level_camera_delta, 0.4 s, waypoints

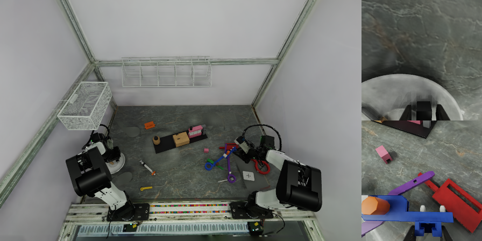R 345 801 419, -52 70 49, 69 1 72, 26. L -390 843 402, 1 95 30, 93 -12 36, 28. Camera 871, 1 77 64, 100 -1 0

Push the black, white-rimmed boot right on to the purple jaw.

R500500500500500500488 L499498501500500500476
